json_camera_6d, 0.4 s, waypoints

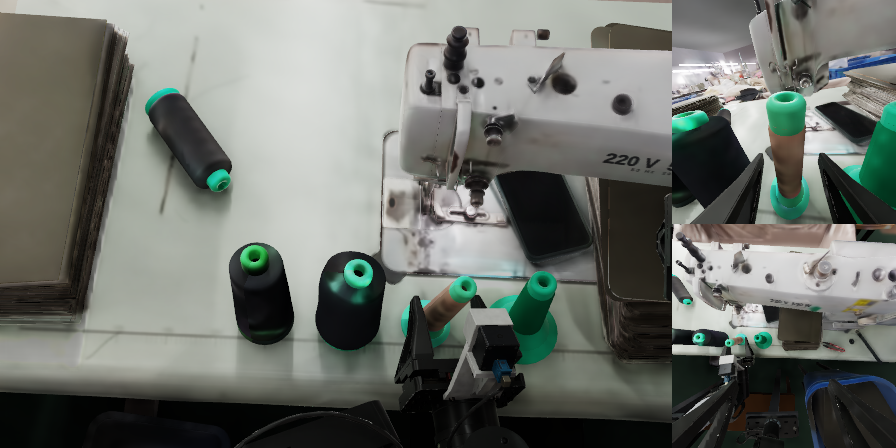R 271 12 598, 1 -3 100, 100 0 -1, 95. L 106 81 848, -10 -87 48, 98 0 21, 58. Camera 849, 0 -48 -88
{"right": {"position": [0.271, 0.012, 0.598], "rotation": [-0.002, -0.999, -0.033, 1.000, -0.002, -0.011], "gripper": 0.095}, "left": {"position": [0.106, 0.081, 0.848], "rotation": [0.187, -0.487, -0.853, 0.977, 0.004, 0.212], "gripper": 0.058}}

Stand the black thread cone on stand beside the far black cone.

{"right": {"position": [0.270, 0.012, 0.597], "rotation": [-0.002, -0.999, -0.033, 1.000, -0.002, -0.011], "gripper": 0.095}, "left": {"position": [0.113, 0.088, 0.752], "rotation": [0.068, -0.555, -0.829, 0.996, -0.005, 0.085], "gripper": 0.059}}
